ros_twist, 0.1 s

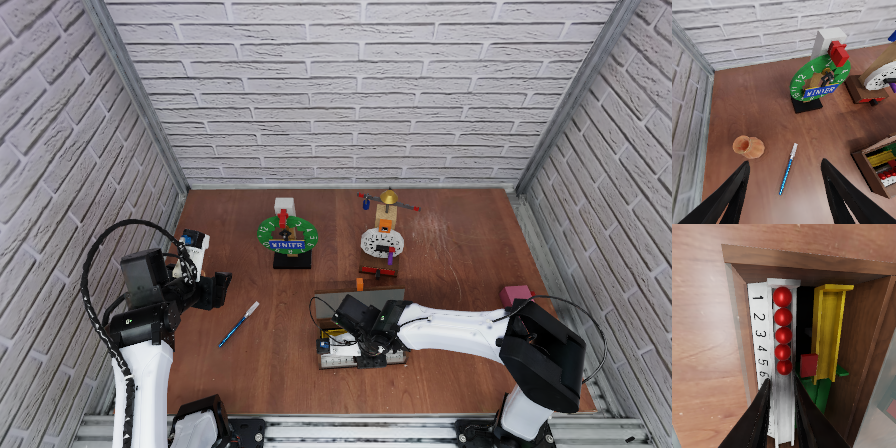R 180 -6 43, 15 18 -97, 98 9 17, 24. L 272 319 239, 76 -17 -63, -21 -98 2, 72. Camera -108 50 896, 62 0 -79, 0 -100 0

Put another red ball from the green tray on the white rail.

right_twist: {linear: {x: 0.021, y: 0.015, z: 0.126}, angular: {x: 0.16, y: -0.05, z: -0.48}}
right_gripper: {position: 0.025}
left_twist: {linear: {x: 0.000, y: 0.000, z: 0.000}, angular: {x: 0.00, y: 0.00, z: 0.00}}
left_gripper: {position: 0.072}
